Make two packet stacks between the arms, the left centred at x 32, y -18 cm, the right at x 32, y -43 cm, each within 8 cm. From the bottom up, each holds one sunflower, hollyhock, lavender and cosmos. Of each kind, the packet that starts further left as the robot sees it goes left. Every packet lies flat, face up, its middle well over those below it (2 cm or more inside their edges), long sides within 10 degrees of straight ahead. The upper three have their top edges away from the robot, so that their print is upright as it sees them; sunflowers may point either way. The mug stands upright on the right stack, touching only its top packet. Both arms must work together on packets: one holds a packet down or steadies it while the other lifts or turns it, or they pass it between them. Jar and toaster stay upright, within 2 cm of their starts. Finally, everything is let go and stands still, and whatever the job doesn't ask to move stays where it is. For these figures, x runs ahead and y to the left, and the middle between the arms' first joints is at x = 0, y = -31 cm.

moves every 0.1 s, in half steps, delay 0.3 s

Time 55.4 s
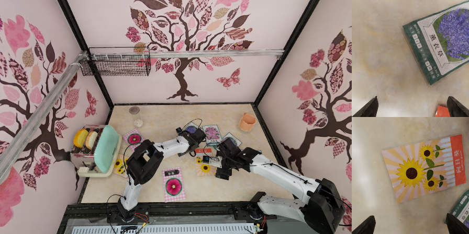C549 R544700330473594522515481597089 L505708369494586550589482542085

R502506496 L496504498
R502506496 L496504498
R502506496 L496504498
R501504498
R501504498
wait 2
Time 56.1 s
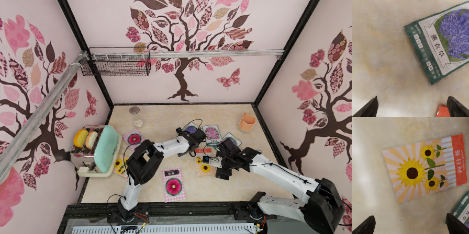C549 R544701330474594522515482597089 L504708369493586550589483542085

hold
R488494492499488502500 L475488506495498491484
R475488488498476504500 L453472511493496481484
R468484484497470505500 L441462512492496476491
R459478483497466507500 L433450519491496467480
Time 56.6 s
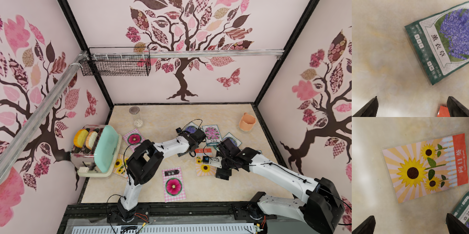C549 R544701330474594521514482597089 L504709368493586550589483542081

R451472483497462510500 L438454519490498464480
R451472483499462511500 L446468512490502466490
R450476480497460510500 L446478512488504465480
R450478478497460510500 L446482512489506464481
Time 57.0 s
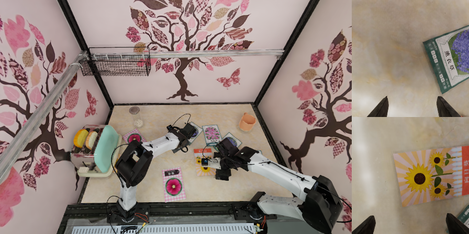C549 R541701328470594515503485599089 L492703371498588547584477549055

R450480478497462510500 L447480512490506464490
R450480478499460511500 L447480514491506463480
R449482478499460511500 L448480515492506461480
R450482480499462511500 L452484512493506463490
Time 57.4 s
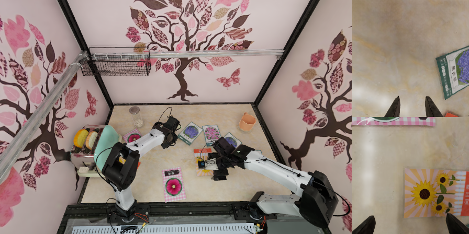C549 R534699325464593508485486598089 L479700373508591541577468555032

R448484479497460510500 L448488511494506462488
R448484479497460512500 L446490510494508462488
R450484480497462512500 L447492508494508462500
R450486476497460512500 L446500510494508462500
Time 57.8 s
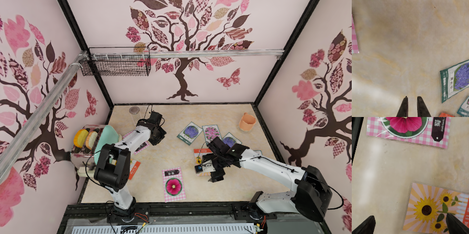C549 R529699322460592499468487594089 L466698377519591538568460561007

R448486475498458513500 L451508510492508461500
R450488476497460512500 L456516512494508462500
R446490474496456513500 L480512510496510471500
R441492471496452513500 L505500507501514479500
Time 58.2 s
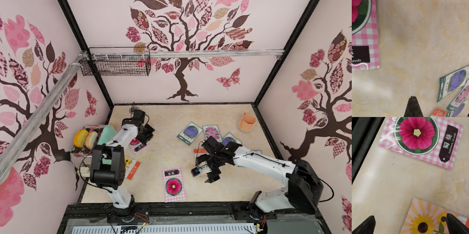C549 R522699320458590490452487587089 L453698379531588536559453566000

R436496467496446513500 L518488509505514485500
R436498463495444515500 L520488510506512487500
R438502463493444514500 L515492510505508489500
R440504462493444514500 L514494507504508491500
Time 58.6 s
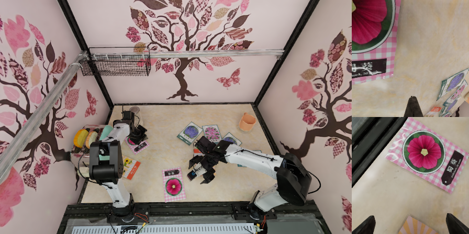C549 R515700317457588479436486575089 L446701379539586532553450569000

R443506462491442514500 L514494509504508491500
R446510461491442514500 L514494509504508491500
R450514461491442514500 L514494509504506491500
R457516460492446512500 L512496508504506491500
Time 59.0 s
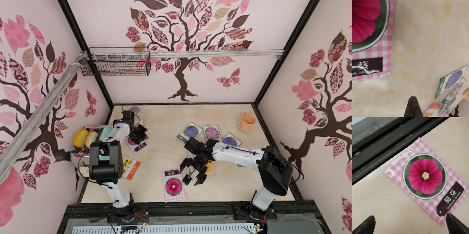C549 R505702314459585466419483556089 L447700379541585532553449568000

R473510465492458507500 L512494508504506491500
R487510472491474505500 L512494508504506491500
R499512479493486501500 L514496509504506491500
R502516481494492499500 L514494509504506491500
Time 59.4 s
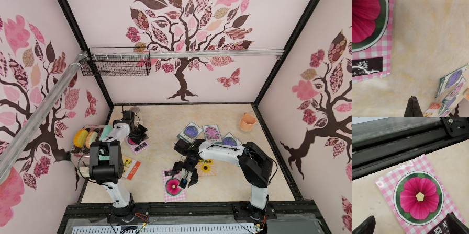C549 R497707311464582455408478533089 L447700379541585532553449567000

R502518483495494497500 L512494508504506491500
R503518484493496497500 L512496508504506491500
R503520484493496497500 L512496508504506491500
R503520484493498497500 L512494508504506491500
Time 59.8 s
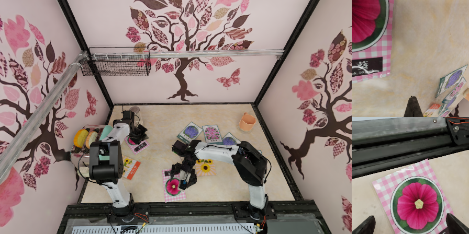C549 R496709310466581452407476526089 L447700379541585532553449567000

R503520484493498497500 L514494509504506491500
R503518484493498497500 L514496509504506491500
R502516486493498497500 L512494508504506491500
R502510486495498497500 L512494508504506491500
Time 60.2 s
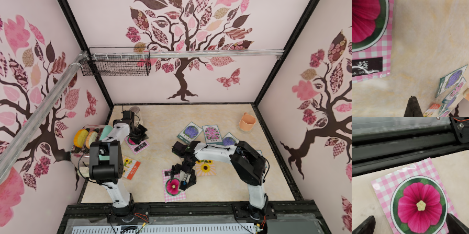C549 R496711310466580451406476525089 L447700379541585532553449567000

R503508484495498497500 L512494508504506491500
R503504484493498497500 L514496509504506491500
R503502484493498497500 L514494509504506491500
R503502484493498497500 L512496508503506493500
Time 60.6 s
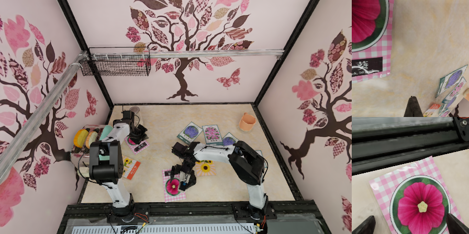C549 R495713310466580451406475525089 L447700379541585532553449567000

R503502484493498497500 L509496509503506495500
R503502484493498497500 L507498508503506495500
R503502484493498497500 L507498508503506495500
R503502484494498495500 L508500506503504495500
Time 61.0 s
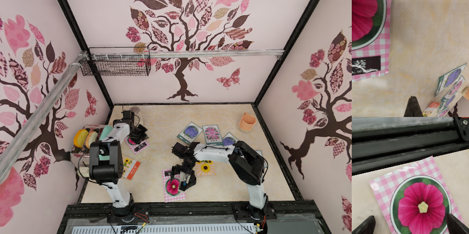C549 R496713310466580451406475525089 L447700379542585532553448567000

R504502487495498496500 L508500506503504495500
R505502489495498496500 L508500506503504495500
R504500491 L506500505503504495500
R504500491 L508500506503504495500
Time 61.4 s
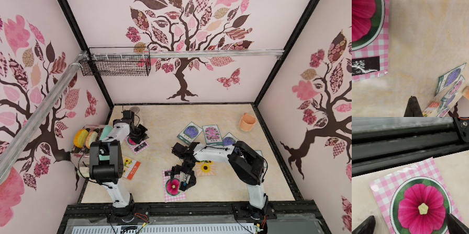C549 R495714309466580450406475525089 L448700380542585532553448567000

R506500492 L508500506503504495500
R506500492 L508500506503504495500
R505498494 L506500505503504495500
R505500494 L508500506503504495500
R506500492 L505500507503504495500
R505500494 L505500507
R505498494 L504500506
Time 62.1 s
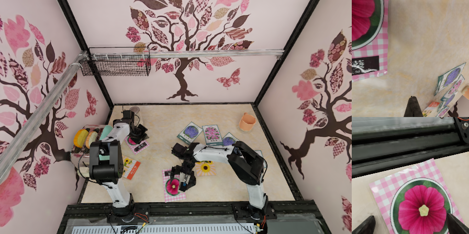C549 R495714309466580450406476525089 L448700379543584532553448566000

R505498494 L505500507
R505498494 L505500507
R503498493 L505500507
R503500493 L504500506
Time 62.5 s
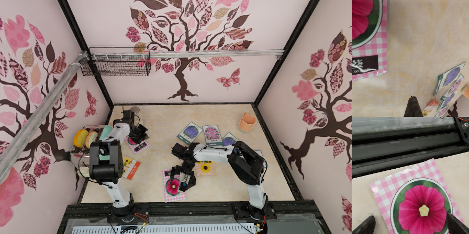C549 R495714309466580450406476525089 L448700379544584532553447566000

R503498495 L504500506
R503498495 L504498506
R503498495 L504498506
R502498496 L504498506
R502498496 L502498505
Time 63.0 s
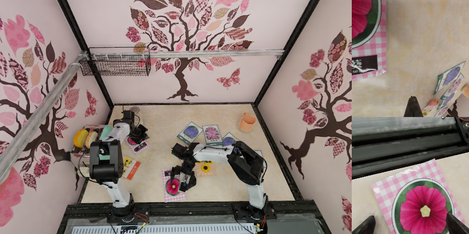C549 R496714309467580449406476525089 L448700379544584532553447566000

R502498496 L502498505
R502498496 L502498505
R502498496 L502498505
R500498496 L502498505
L500498504
L500498504
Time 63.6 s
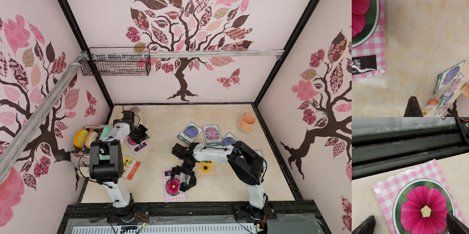C549 R496714308467580449406477525089 L449700380545584532553446566000

R497498501 L500498504
R497498501 L502498505
R497498501 L500498504
R497496501 L500498504
R497496501 L500498504
R497498501 L500498504
L500496504
L501498503
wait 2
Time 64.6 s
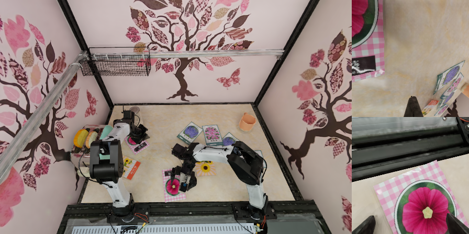C549 R496714308468579448406478525089 L449700380545583532553446565000

hold
R499506493
R502516486
R494518484
R486516487
R460508490500516500500
R443502490500532500500
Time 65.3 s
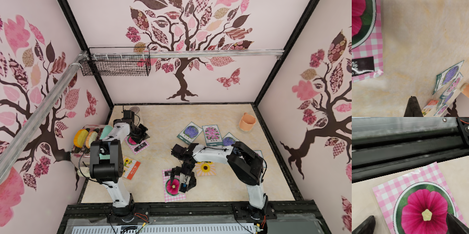C549 R496714307468579448405478524089 L449700380545583532553446565000

R427498496501542503500
R424496501501550503500
R428496512504554502500
R429498519504556500500
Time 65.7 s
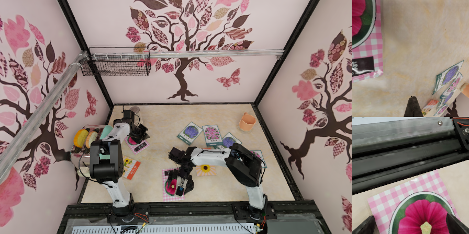C549 R491715303466579449407479529089 L449700380545583532553446565000

R428494525505556503500
R425494531505558503500
R425494540505558503500
R424494548506558505500
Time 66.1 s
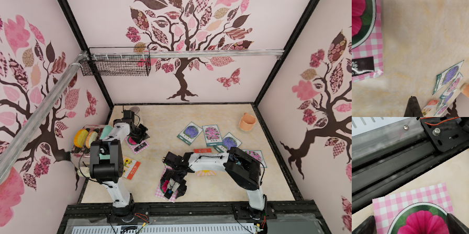C549 R481715301457579456415481548089 L449700380545583532553446565000

R420494555506558505500
R421492562508560506500
R425492568508560506500
R430492571508558506500
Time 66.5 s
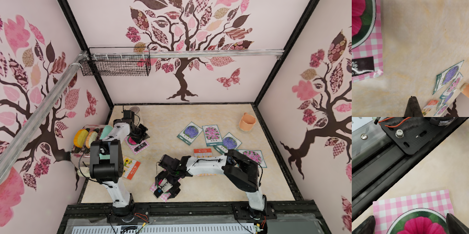C549 R471715303450580467428482567089 L449700380545583532553446565000

R435492575508558506500
R439492581508558506500
R446492585508558506500
R449492587508558506500
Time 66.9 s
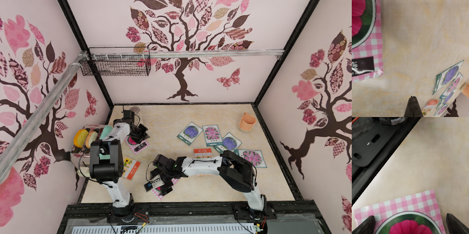C549 R462715309444581481446482582089 L449700380545583532553446565000

R459492591510560507500
R465492596510560507500
R473492602508560506500
R477490604508560506500
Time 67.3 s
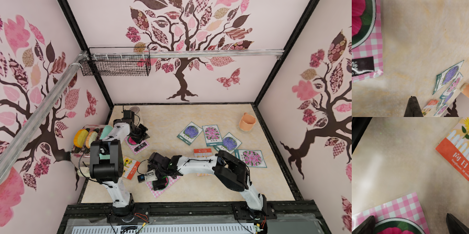C549 R454715317442581495467482593089 L449700380545583532553446565000

R488492608508560506500
R499492613509560504500
R508492613507560503500
R513492613507560503500
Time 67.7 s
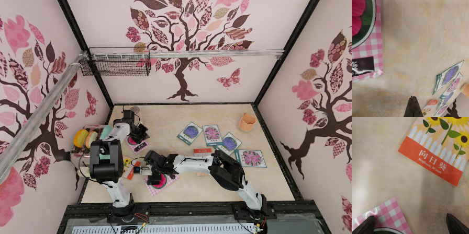C549 R449715327442581509489481598089 L449700380545583532553446565000

R513490593507546503500
R509488573509532504500
R503474546508522506500
R497462525510516507500
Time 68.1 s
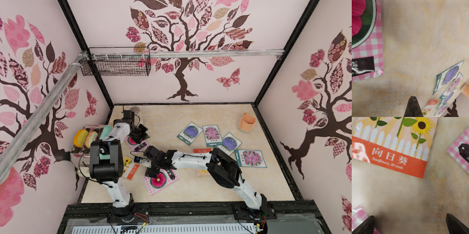C549 R449715339446581522511481598089 L449700380545583532553446565000

R505444509510512507500
R515424501509512509500
R527420495511510510500
R532422493512510512500
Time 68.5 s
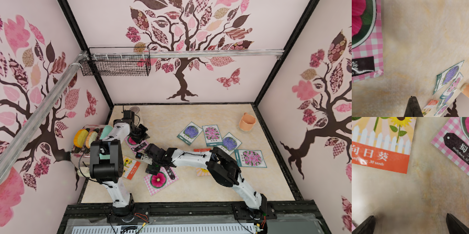C549 R451716342450583525518481597089 L449700380545583532553446565000

R528430502514510513500
R522444510514510513500
R510454516513510515500
R505456518513508515500
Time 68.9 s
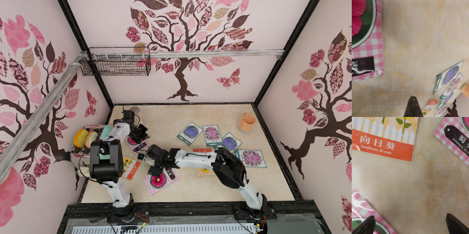C549 R457712338452584525518482597089 L449700380545583532553446565000

R502454519514508518500
R499452520516508519500
R499450520515508520500
R494448522515508520500
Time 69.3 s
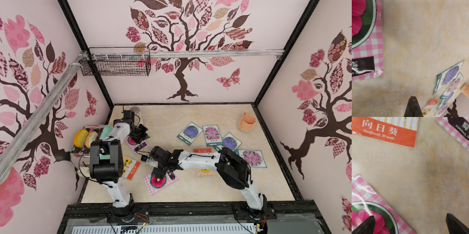C549 R461713336454585525518482597089 L449700380545583532553446565000

R491446522515508520500
R486444524515508520500
R485444526516508519500
R485446526514508518500
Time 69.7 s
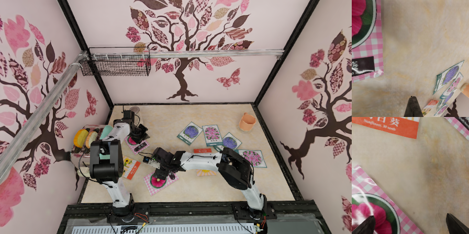C549 R464714335454585525518482597089 L449700380545583532553446565000

R486446524514508518500
R486446524514508518500
R486446524514508518500
R486446524514508518500
R486446524514508518500
R487450523513508515500
R490466517510506511500
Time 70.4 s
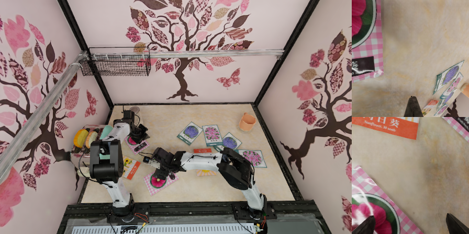C549 R463713335453585525519482596089 L449700380545583532553446565000

R494486513505504507500
R499502506
R500504504
R500504504
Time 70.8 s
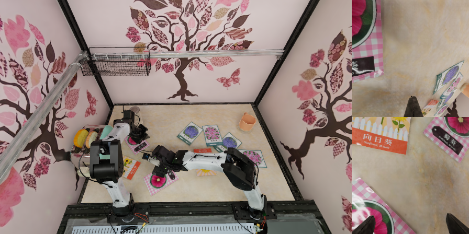C549 R462707338448580531523478595089 L449700380545583532553446565000

R500500504
R500500504
R500500504
R500500504
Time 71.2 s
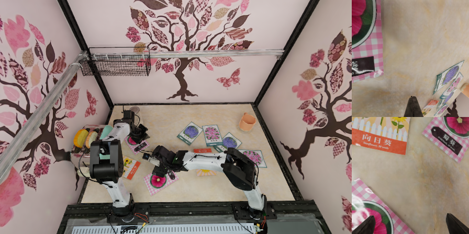C549 R462707338448580531523478595089 L449700380545583532553446565000

R500500504
R500500504
R500500504
R500502504
R500502504
hold
R500486487498486499500
R500472471499470497500
R500464453499456497500
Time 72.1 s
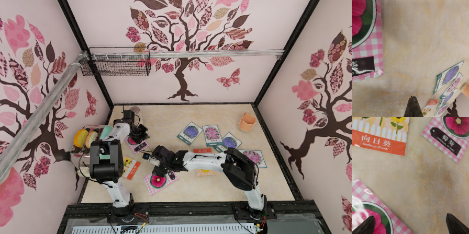C549 R461707338448579532523478595089 L449700380545583532553446565000

R500462440499446497500
R501474429497442496500
R502492421496440494500
R504508413495438491500
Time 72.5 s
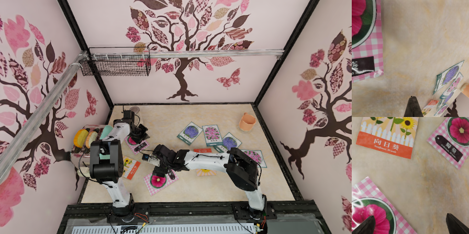C549 R461702335444578527513477596089 L449700380545583532553446565000

R505516407494436490500
R505524407495436491500
R506528410495436493500
R507540417495438493500
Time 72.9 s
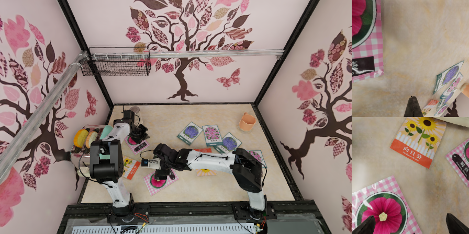C549 R460699327439578512489477597089 L449700380545583532553446565000

R507548426495440493500
R508550442495452493500
R510562456493466492500
R511570468492478489500
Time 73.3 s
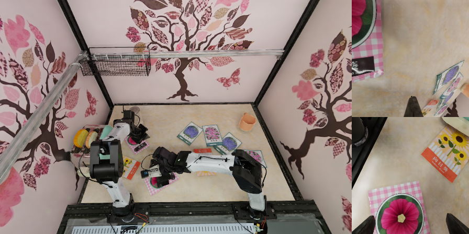C549 R460699316438578496464477590089 L449700380545583532553446565000

R510574474492484489500
R506568478492488489500
R502556481493490492500
R502552483494490495500
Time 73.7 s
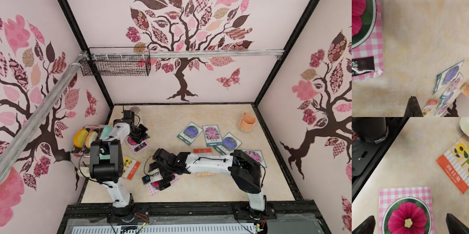C549 R461703312439579488452477585089 L449700380545583532553446565000

R502552483494492495500
R502554481492492494500
R504554482493492492500
R504552482493492492500
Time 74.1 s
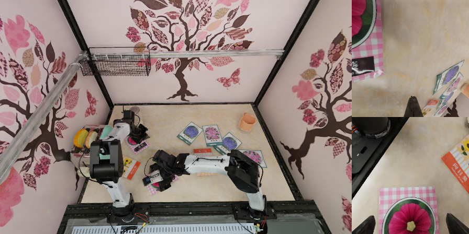C549 R461706312440579487451477584089 L449700380545583532553446565000

R504546482493492492500
R504544482493492492500
R504542482493492492500
R507542481493492492500
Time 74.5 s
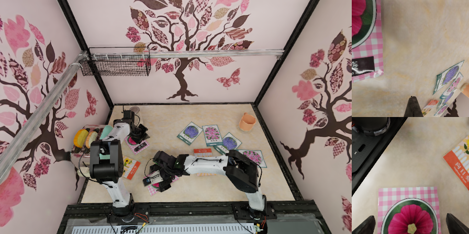C549 R461708312440579487451477584089 L449700380545583532553446565000

R507542481493492492500
R507542481493492492500
R507540481493492492500
R507540481493492492500
R506536483493492492500
